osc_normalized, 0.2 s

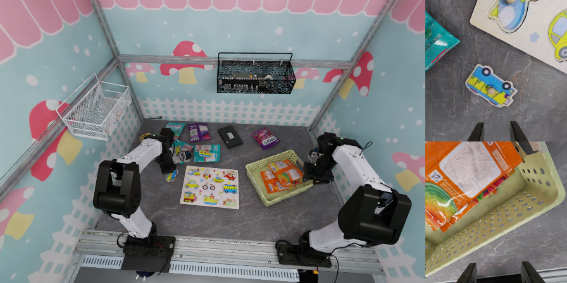R 261 -354 144, -2 0 -100, -17 -98 1, 43. L 315 278 85, 11 -1 -99, -89 -44 -10, 24. Camera -117 55 833, 64 3 -77, 6 -100 1

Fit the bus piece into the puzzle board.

[0.000, 0.000, 0.000, 0.000, 0.000, 0.000, 0.06, 0.032, 0.030, -0.036, 0.014, -0.004, 0.025, 0.47]
